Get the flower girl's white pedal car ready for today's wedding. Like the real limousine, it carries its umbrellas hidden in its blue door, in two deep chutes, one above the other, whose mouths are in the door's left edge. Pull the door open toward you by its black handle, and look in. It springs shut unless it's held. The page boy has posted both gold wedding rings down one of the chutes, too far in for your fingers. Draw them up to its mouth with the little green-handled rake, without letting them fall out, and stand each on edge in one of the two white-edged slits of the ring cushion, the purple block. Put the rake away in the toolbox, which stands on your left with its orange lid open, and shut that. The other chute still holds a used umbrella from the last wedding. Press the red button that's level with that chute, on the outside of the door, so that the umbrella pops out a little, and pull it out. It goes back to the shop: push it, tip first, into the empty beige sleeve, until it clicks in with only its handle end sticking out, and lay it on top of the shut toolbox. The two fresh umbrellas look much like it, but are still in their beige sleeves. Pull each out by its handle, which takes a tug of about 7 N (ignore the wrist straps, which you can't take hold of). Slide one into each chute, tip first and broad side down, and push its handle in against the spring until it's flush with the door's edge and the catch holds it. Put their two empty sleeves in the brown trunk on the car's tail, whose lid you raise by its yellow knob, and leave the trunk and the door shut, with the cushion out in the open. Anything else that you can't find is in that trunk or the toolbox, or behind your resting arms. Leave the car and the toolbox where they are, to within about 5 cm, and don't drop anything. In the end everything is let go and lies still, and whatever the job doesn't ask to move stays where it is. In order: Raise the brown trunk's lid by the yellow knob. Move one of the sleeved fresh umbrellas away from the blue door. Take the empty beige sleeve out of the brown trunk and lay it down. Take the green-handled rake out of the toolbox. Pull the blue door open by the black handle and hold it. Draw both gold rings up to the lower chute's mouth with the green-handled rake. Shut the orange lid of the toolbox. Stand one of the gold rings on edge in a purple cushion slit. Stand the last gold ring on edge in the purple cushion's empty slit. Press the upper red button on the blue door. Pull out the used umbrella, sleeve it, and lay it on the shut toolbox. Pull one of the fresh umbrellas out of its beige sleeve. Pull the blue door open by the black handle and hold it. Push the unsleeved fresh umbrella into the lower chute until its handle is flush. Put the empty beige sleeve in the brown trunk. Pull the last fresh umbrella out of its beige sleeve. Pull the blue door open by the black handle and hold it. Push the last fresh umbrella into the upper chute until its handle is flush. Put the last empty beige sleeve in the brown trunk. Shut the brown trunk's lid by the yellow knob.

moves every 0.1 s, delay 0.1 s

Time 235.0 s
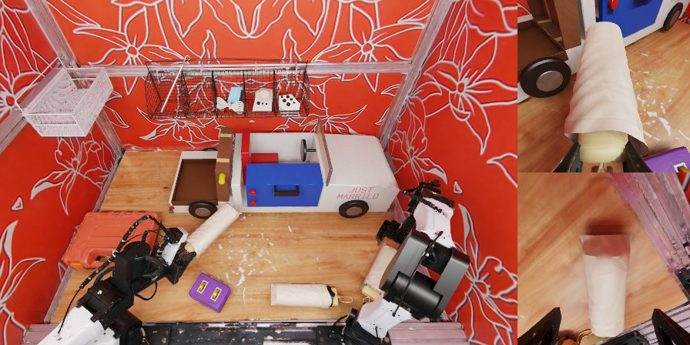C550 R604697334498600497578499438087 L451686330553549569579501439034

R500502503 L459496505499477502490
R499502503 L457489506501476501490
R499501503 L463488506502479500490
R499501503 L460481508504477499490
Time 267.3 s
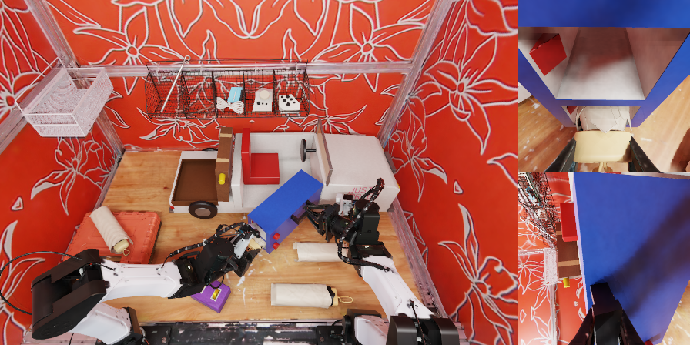C550 R537673357430528565520596481022 L499694339560549563572501430042

R500499498 L516489512501502496490
R500499498 L511489507501502496490
R500499498 L509489505501501496514
R500499498 L509489505501501496511
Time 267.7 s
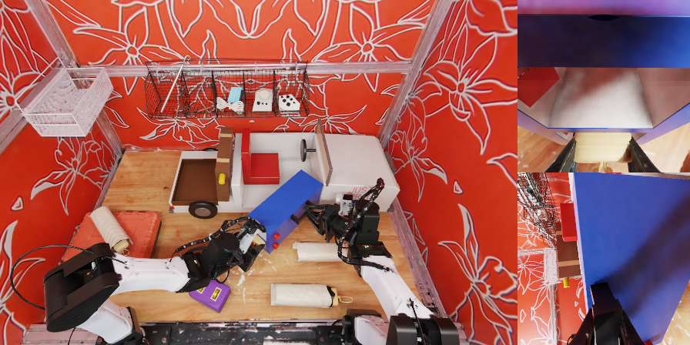C550 R537673357430528565520596481022 L501694341561549563572501430043

R500499498 L509489505501501496510
R500499498 L509490503501502497500
R500499498 L509490503501502497500
R500499498 L509491503501502497500
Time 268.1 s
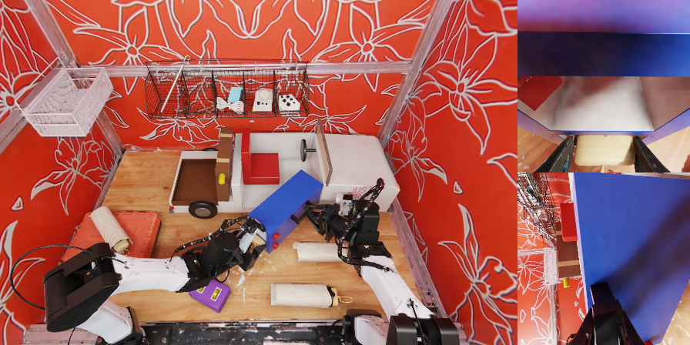C550 R537673357430528565520596481022 L501694342561548564572501430053

R500499498 L501494497504501494500
R500499498 L494497490508500491500
R500499498 L488506484508500491500
R500499498 L484515481507501495500
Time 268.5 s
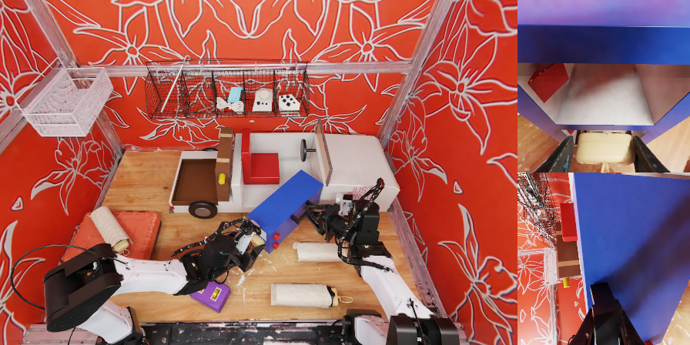C550 R537673357430528565520596481022 L500694341563542566572501431053

R500499498 L486513481506501495500
R500499498 L489511482507502495500
R500499498 L498508489504502497463
R500499498 L506503495502503498463
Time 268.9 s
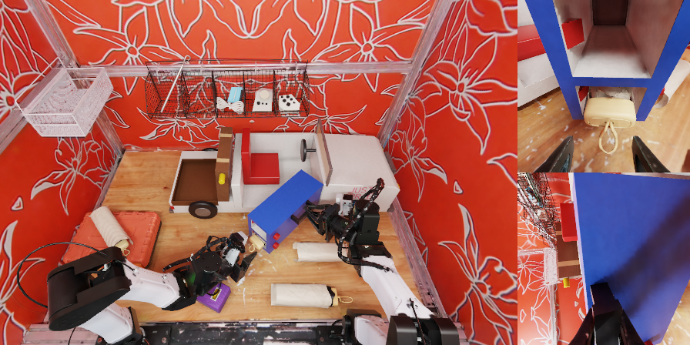C550 R537673357430528565520596481022 L494697337564532570574502432045

R500499498 L510499500501504499481
R500499498 L511502500499504501500
R500499498 L515506502498505502500
R500499498 L517509503497505503500
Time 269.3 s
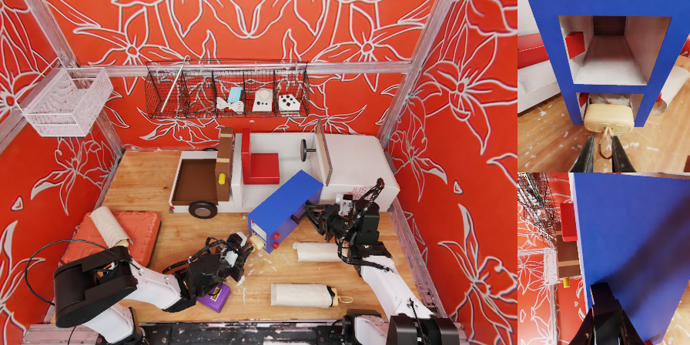C550 R537673357430528565520596481022 L495694337565527571574501433017

R500499498 L517511504497505504500
R500499498 L516511503497505503500
R500499498 L516510505497505503500
R500499498 L516509506497505503500
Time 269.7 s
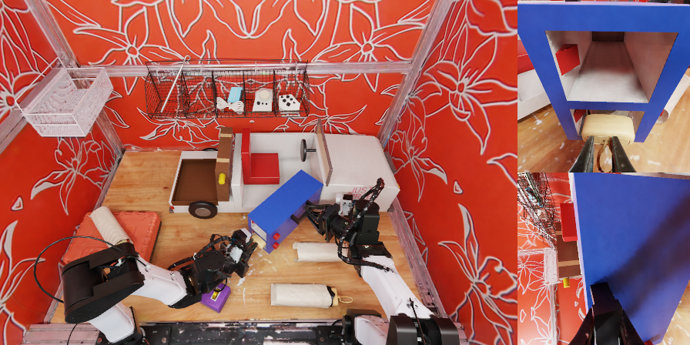C550 R537673357430528565520596481022 L498694340565526572574501433017

R500499498 L517508507497505503500
R500499498 L517508508497505503500
R500499498 L515508506497504503500
R500499498 L512508503497504503500
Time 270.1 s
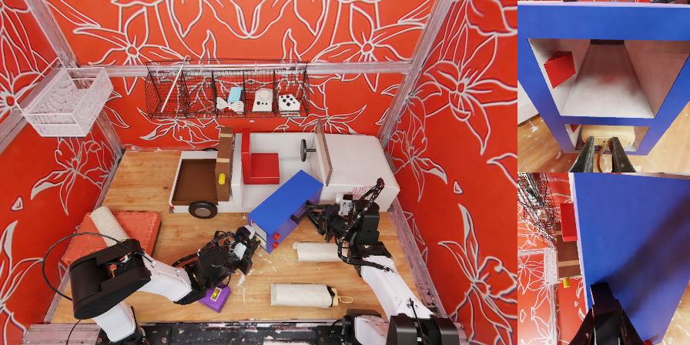C550 R537673357430528565520596481022 L501694343565526571574501432017

R500499498 L504509493497504503500
R500499498 L497510487496504504500
R500499498 L491511482496504504500
R500499498 L486512478496503504500
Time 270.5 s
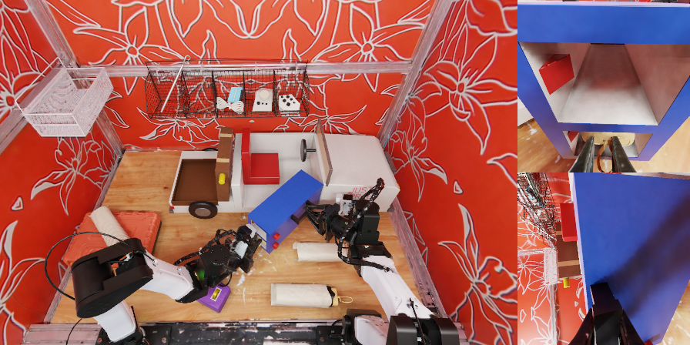C550 R537673357430528565520596481022 L501694343565526571574501432017

R500499498 L490512482496503504500
R500499498 L493511481496503503500
R500499498 L494509482497503502500
R500499498 L492509481496504502500
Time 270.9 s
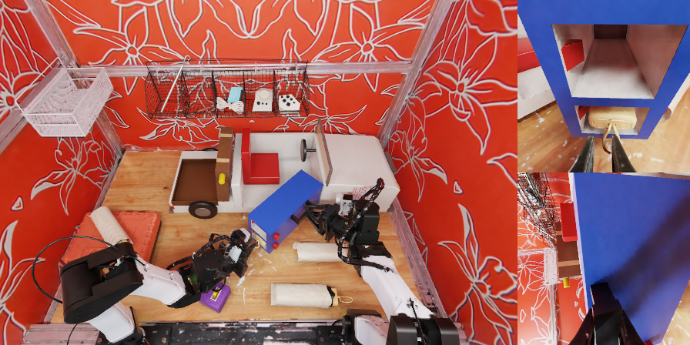C550 R537673357430528565520596481022 L496694340564527572574502433017

R500499498 L494508483496503501500
R500499498 L496507484496503501500
R500499498 L496508484496504502500
R500499498 L498509486496504502500
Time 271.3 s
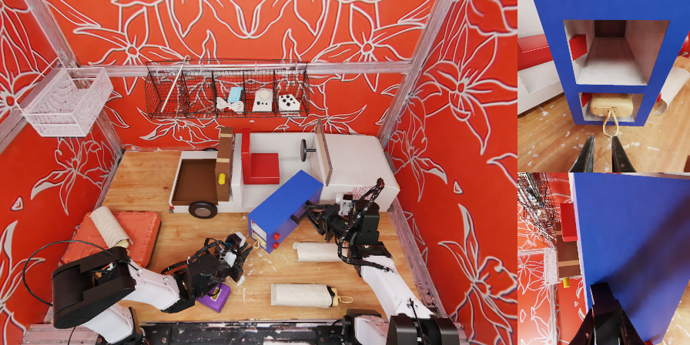C550 R537673357430528565520596481022 L494694336565527572574502433017

R500499498 L499509489496503502500
R500499498 L501511490496503502500
R500499498 L502510493497503502500
R500499498 L504508495498503502500
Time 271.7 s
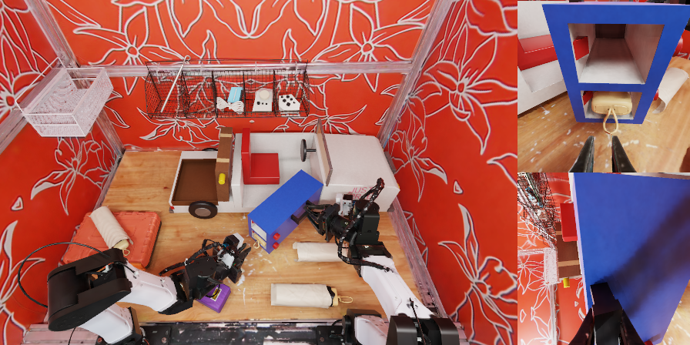C550 R537673357430528565520596481022 L493693336564526572574501433017

R500499498 L504509495498503503500
R500499498 L503511495497503503500
R500499498 L503513494497504504500
R500499498 L504513494497504504500
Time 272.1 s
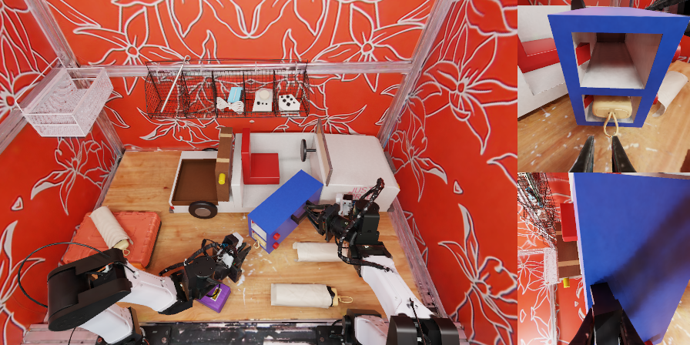C550 R537673357430528565520596481022 L493692336565524572575501433017

R500499498 L504514493497504504500
R500499498 L504514493497504505500
R500499498 L503514493497504505500
R500499498 L503514494497504505500
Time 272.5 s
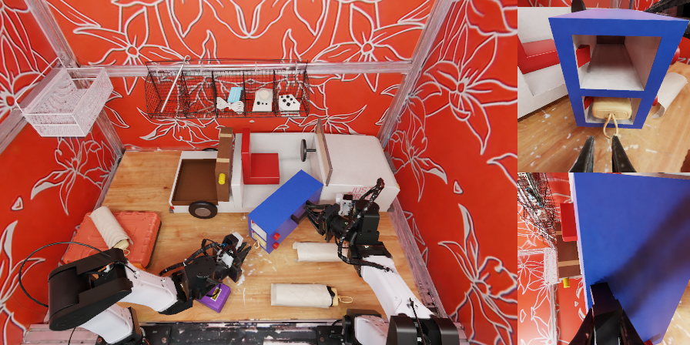C550 R537673357430528565520596481022 L493692336565523573574501433017

R500499498 L503515494496504505500
R500499498 L503515493496504505500
R500499498 L504515492496504505500
R500499498 L504514493496504505500
R500499498 L503514493496504505500
R500499498 L503514494496504505500
R500499498 L503514493496504505500
R500499498 L504514493496504505500
R500499498 L504514493496504505500
R500499498 L504514493496504505500
R501498501500506501490 L503514493496504505500
R502496505500512502490 L503514493496504505500
R503495509501519502490 L503514494497504504500
R506494512501525503490 L503513494497504504500
R504495515501528503490 L503513494497504504500
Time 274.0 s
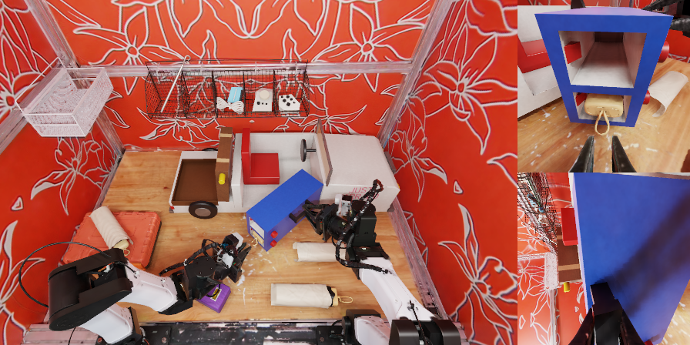C550 R535673358434528570519596479022 L493693336565524572574501433017

R503496517501531502490 L503511494497504504500
R502492520502533503490 L503511494497504504500
R502487523504534503490 L503511494497504504500
R502486524504534503490 L503511494497504504500
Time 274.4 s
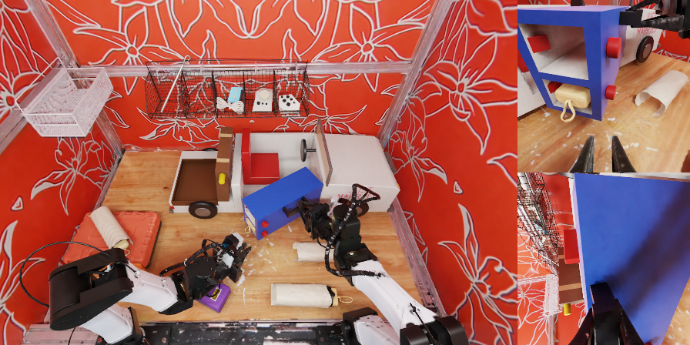C550 R532673362451529582514596475022 L493693336565524572574501433017

R501486524504534504490 L503511494497504504500
R500488524504532503490 L503510495497503503500
R499489523503531502490 L502508496498502503500
R499490520503525502490 L501505498
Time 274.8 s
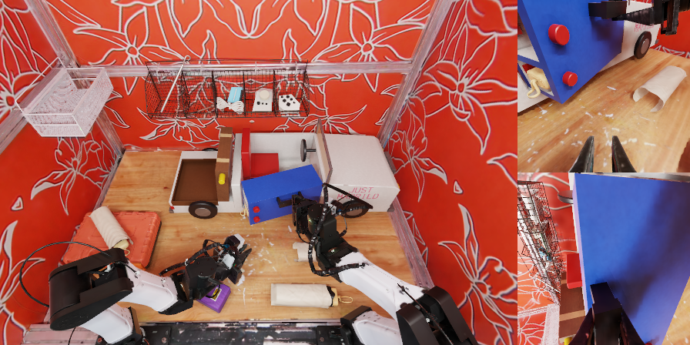C550 R528673368474529592508596472022 L493694335565527571573501432017

R499492516503520501490 L501504498
R499493512502515500490 L501503498
R498494510502512500490 L502502499
R498494507502508500490 L502502499
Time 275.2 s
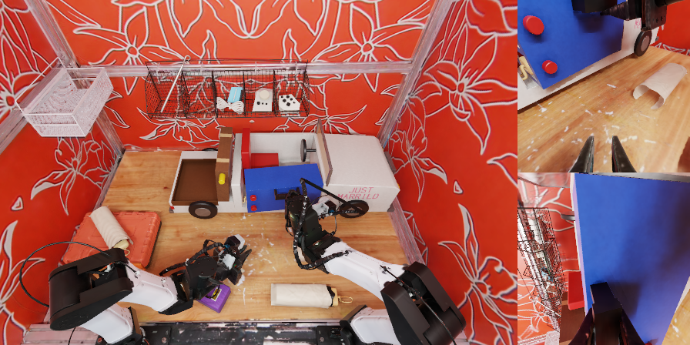C550 R527673373492529595502596471022 L493695335565528570573502432017

R499494504502505499490 L502502499
R499494502502503499540 L502502499
R499494502502502499540 L502502499
R499494502502502500533 L502502499
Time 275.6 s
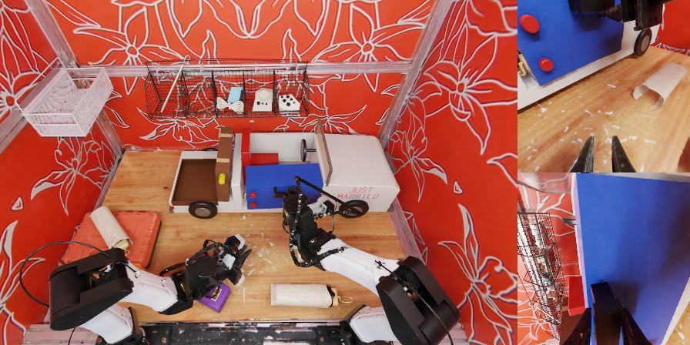C550 R526672374494528596502596472059 L493695335565528570573502432017

R500497500 L502501499
R500499500
L502499499
L501499499
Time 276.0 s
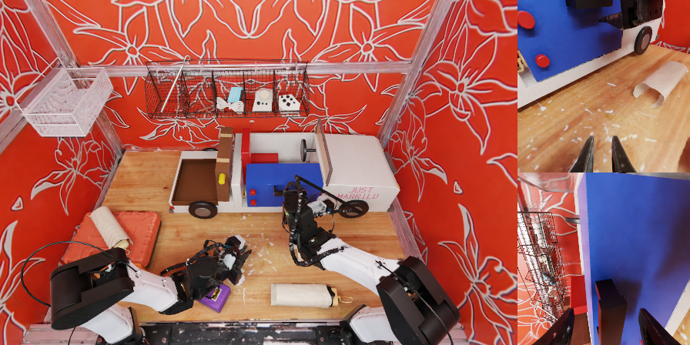C550 R526672374494528596502596472061 L493696335565529570573502431017

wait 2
R503501486499504498500 L507504498499503503540
R507503471496506496500 L512510497497506507540
R512505459494507494500 L517515496495508511540
R517507464494507495500 L512515495496507510532
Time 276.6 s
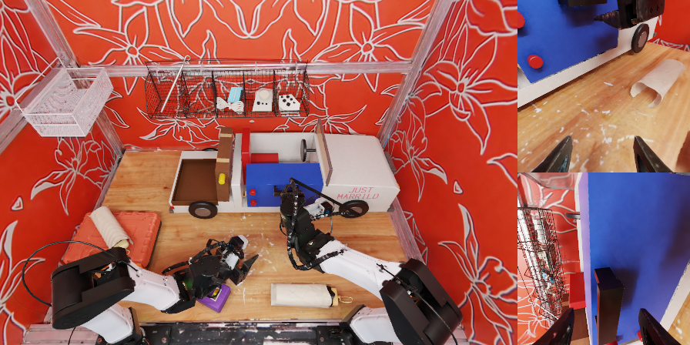C550 R525671370495528596504596472061 L496696335567531568571503429060

R524498477494504496500 L512520494495508513522
R526489488494501496500 L513525493494509515507
R525478491496497498500 L516525493493510516500
R525469494497496499500 L523518496494511515500
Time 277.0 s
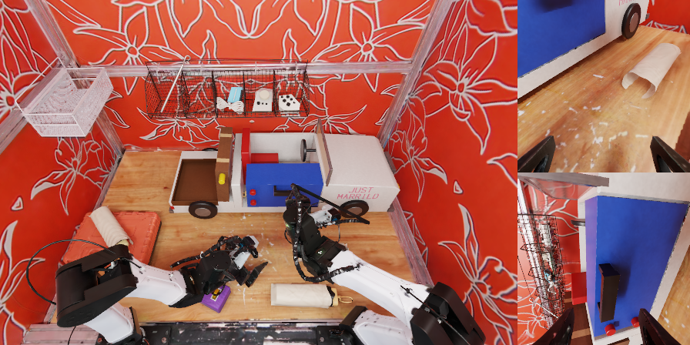C550 R530667363498531595506595469061 L501700334568541561564507424087

R524469495497495499500 L528514499494512515500
R523474495496495499500 L531509502495512514500
R524477494496495499500 L530508502494513514500
R524476494496494499500 L527510501494513515500
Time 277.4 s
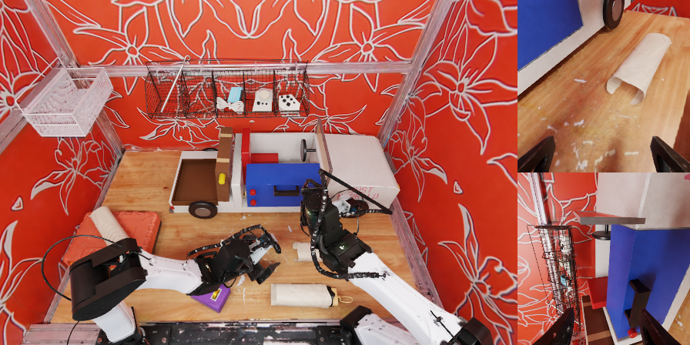C550 R539654363497529596504596471061 L512701336569551551554510417087

R523475494497494499500 L524511500493513515500
R522473495498496500500 L527512500492515516500
R521473495500498500500 L529512500491517517500
R522472496501499501500 L529512499490518517500
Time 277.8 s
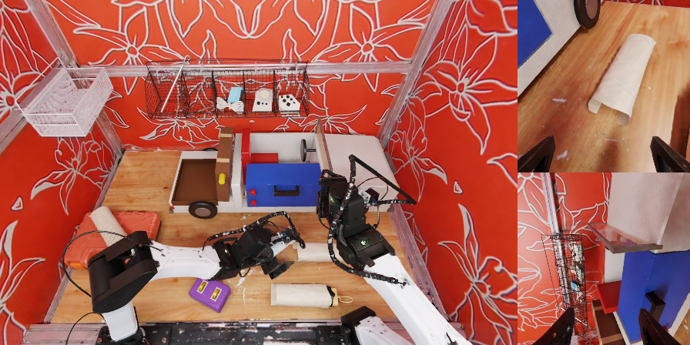C550 R548644363497529596503596471061 L524700337569560539541512409087

R523471497502501501500 L524513497489519517500
R515479496 L522511498489518515500
R505489496 L521509500490517513500
R499500496499497500500 L510510499492512510500
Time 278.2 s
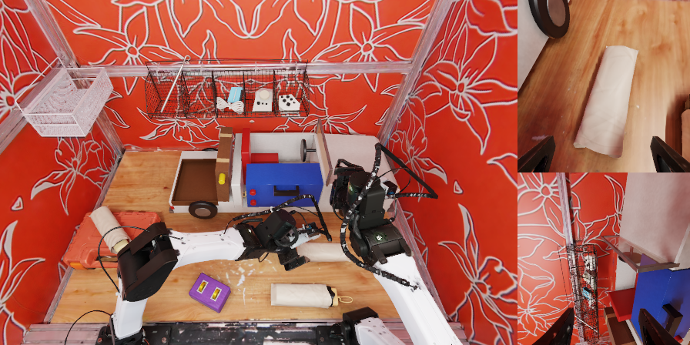C550 R555635364500526596501596474061 L538699338568570522523509403087

R499502496 L504512494490513511500
R499500496 L502515489488515513500
R500500496 L508510492488517511500
R501499497 L507508493488516510500
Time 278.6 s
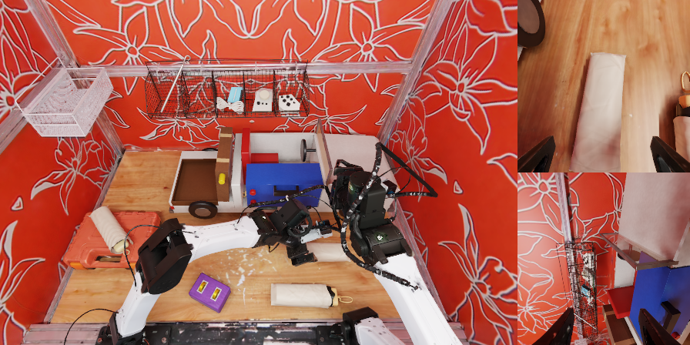C550 R555636364498527596502596473061 L545698338565576506506503400087

R501499497 L498510493490512508500
R499501499 L492511493492507507500
R498504501500500502500 L488512493493504506500
R498504501 L492508500496501503500
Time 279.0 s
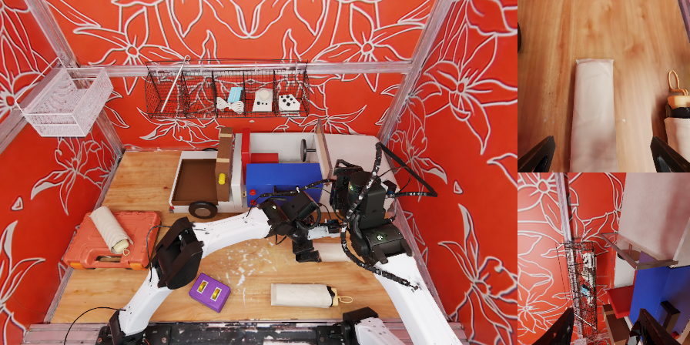C550 R555636364498527596502596473061 L547699337561579497497498400087

R500503501 L496503505499500501500
R501503501 L497501509501498500500
R501502501 L498499511502498499500
R501502501 L499497513503497498500
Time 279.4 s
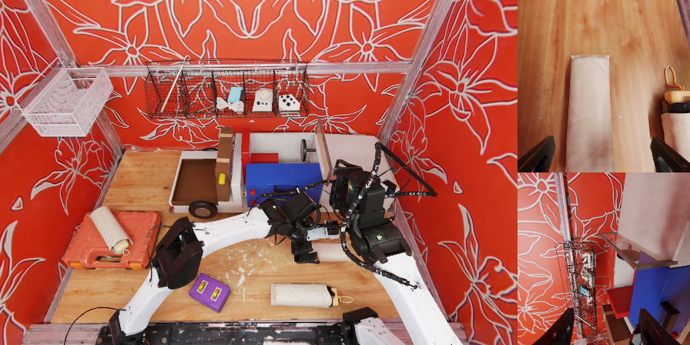C550 R555636364498528596502596472061 L546699336560580495496497400087

R501502500 L499496515503497498500
L499497513503497498500
L498498511502497499500
L498498510502498499500
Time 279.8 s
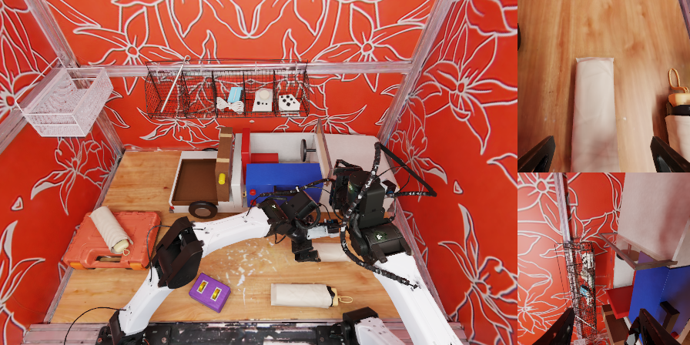C550 R555636364498528596502596472061 L547698338562579497497499400087

L497499508
L497499508
R500502500 L497499508
L496499508
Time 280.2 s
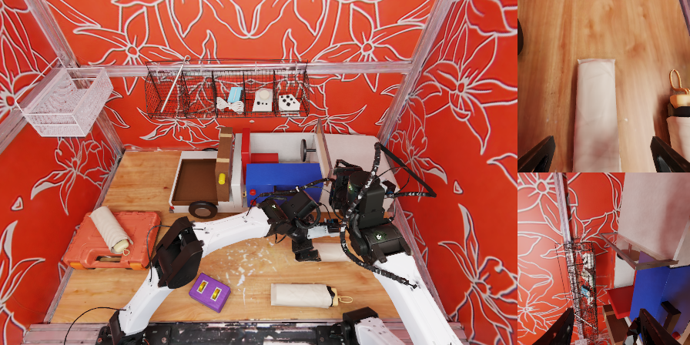C550 R555637364498528596500596472061 L547698338562578498497499400087

L496499508
L496499508
L496499508
L496499508
L497499507
